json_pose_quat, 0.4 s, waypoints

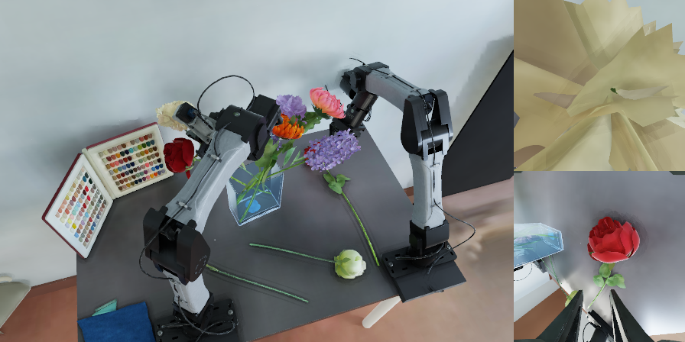R 368 -203 107, -22 49 -84, 29 -79 -53, 38. L 322 215 351, 69 61 -39, 72 -64 27, 0. Camera -248 223 1001, 55 -16 -82, -28 -96 0
{"right": {"position": [0.368, -0.203, 0.107], "rotation": [0.271, -0.944, -0.176, 0.069], "gripper": 0.038}, "left": {"position": [0.322, 0.215, 0.351], "rotation": [0.116, -0.726, -0.410, -0.540], "gripper": 0.000}}

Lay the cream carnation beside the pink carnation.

{"right": {"position": [0.368, -0.203, 0.105], "rotation": [0.271, -0.944, -0.175, 0.070], "gripper": 0.037}, "left": {"position": [0.350, 0.253, 0.463], "rotation": [0.076, -0.743, -0.330, -0.577]}}
